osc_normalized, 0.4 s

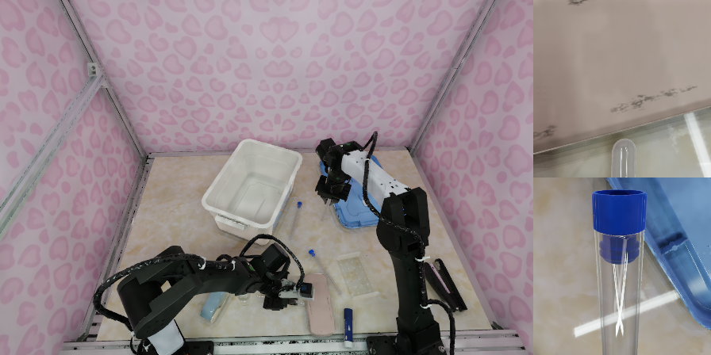R 431 -159 84, 3 2 -100, -43 -90 -3, 13. L 132 -17 15, -16 -61 -77, -97 24 1, 11. Camera -112 52 885, 63 0 -77, -2 -100 -2

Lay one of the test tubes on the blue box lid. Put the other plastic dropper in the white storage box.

[0.197, -0.288, -0.037, -0.009, -0.007, 0.424, 1.00, 0.000, 0.000, 0.000, 0.000, 0.000, 0.000, 1.00]
